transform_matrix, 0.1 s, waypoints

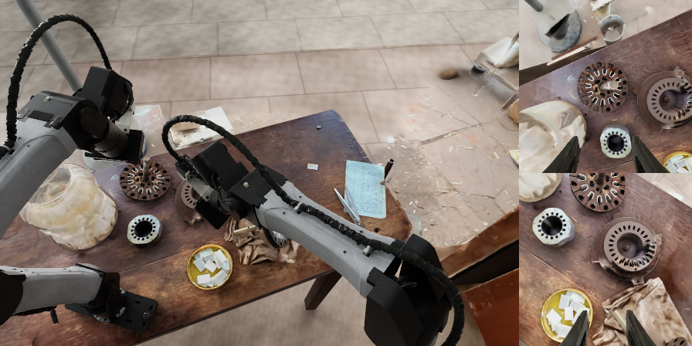R 235 143 161, 22 51 -83, 93 -37 2, 36. L 279 345 221, 37 21 -90, 23 -96 -13, 49. Camera -48 -48 772, 53 15 -83, 27 -96 0
right matrix: 0.292 0.930 0.222 0.235 0.779 -0.366 0.509 0.143 0.555 0.024 -0.831 0.161; gripper: 0.036
left matrix: 0.899 0.229 0.373 0.279 0.157 -0.964 0.212 0.345 0.408 -0.132 -0.903 0.221; gripper: 0.049

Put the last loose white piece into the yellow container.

right matrix: 0.298 0.941 0.158 0.294 0.827 -0.337 0.450 0.106 0.477 -0.004 -0.879 0.143
left matrix: 0.901 0.224 0.372 0.279 0.152 -0.965 0.212 0.346 0.406 -0.135 -0.904 0.221; gripper: 0.050
